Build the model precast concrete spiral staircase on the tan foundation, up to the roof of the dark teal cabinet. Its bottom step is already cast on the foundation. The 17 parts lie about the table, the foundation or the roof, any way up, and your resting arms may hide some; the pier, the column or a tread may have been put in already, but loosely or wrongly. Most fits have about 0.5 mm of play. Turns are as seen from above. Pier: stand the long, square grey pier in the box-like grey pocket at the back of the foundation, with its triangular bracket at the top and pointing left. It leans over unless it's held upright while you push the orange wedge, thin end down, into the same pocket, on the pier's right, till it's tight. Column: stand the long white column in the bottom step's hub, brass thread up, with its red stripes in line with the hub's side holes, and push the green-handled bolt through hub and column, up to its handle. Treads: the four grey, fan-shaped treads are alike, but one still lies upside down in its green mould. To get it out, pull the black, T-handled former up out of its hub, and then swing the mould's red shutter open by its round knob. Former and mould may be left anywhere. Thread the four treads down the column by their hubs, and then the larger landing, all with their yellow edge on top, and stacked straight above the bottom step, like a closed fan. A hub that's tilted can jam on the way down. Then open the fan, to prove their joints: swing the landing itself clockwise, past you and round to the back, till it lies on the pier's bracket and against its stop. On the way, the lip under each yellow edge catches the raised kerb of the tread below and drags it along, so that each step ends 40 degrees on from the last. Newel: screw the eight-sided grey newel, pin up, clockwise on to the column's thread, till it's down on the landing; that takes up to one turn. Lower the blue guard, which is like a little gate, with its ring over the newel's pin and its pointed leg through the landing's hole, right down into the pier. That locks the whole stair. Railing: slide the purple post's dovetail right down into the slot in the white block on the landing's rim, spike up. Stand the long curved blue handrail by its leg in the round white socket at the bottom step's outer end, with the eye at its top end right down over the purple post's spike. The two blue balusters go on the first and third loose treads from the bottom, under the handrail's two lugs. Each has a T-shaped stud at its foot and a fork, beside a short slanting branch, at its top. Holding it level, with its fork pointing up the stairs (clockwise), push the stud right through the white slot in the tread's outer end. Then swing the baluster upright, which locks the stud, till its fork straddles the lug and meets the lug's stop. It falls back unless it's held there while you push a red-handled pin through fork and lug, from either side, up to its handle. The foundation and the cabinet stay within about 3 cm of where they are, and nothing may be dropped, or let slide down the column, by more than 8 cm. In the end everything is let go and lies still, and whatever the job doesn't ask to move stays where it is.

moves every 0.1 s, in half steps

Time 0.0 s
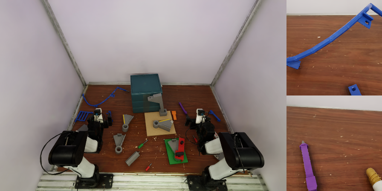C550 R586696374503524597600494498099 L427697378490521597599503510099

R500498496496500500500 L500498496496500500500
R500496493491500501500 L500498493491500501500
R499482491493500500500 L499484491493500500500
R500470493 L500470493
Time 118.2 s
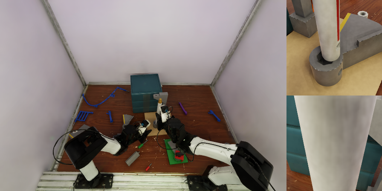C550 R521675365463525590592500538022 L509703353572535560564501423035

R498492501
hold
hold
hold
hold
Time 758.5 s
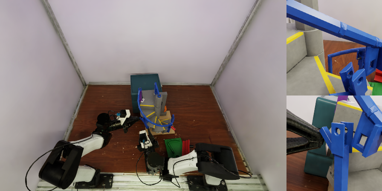C550 R501673336484500599596476516028 L495666349596498528528501404000

R511496495
R505498497
hold
hold
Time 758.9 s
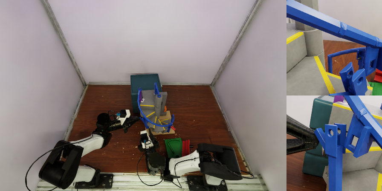C550 R502672336485500599596476515028 L495666349596498528528501404000

hold
hold
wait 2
L503500498498502501500
L507498496497502502500
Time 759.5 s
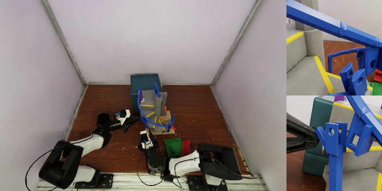C550 R502672336485500599596475515028 L494666349596498528528501404000

L510494494
L515492493
L516490492
L516490495
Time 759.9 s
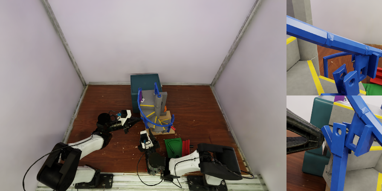C550 R502672336485500599596475515028 L496665347596498527527500404000

L516488495
L517486494498500501500
L514490496
L509494499
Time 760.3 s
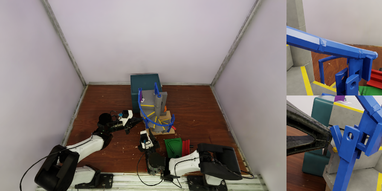C550 R502672336485500599596475515028 L498663345597498526526500403000

L505496504
L505496504
L504496502
L504496502
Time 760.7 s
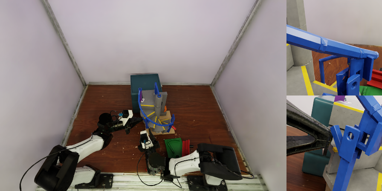C550 R502672336485500599596475515028 L498663346596499526526499404000

L504496502
L503496501
hold
hold
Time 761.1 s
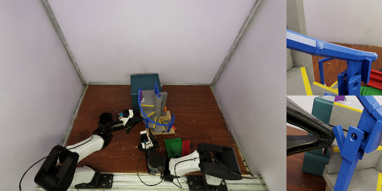C550 R502672336485500599596475515028 L498663346596499526526499404000

hold
hold
hold
hold
R502508492496496493510
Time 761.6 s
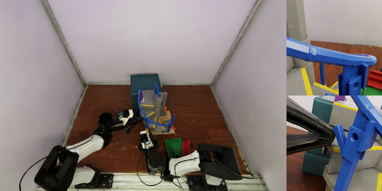C550 R502673336484500599596475515030 L498663346596499526526499404000

R502516485493494485510
R503516475491492482506
R504512472491490482500
R506514468490488480500
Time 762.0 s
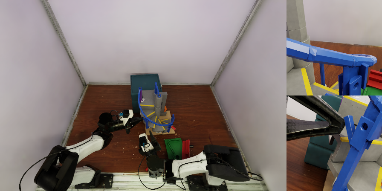C550 R502674332480505598592467520038 L498663346596499526526499404000

R508518467489488479500
R507520465487486475500
R506522464486486473500
R506520464486484473500
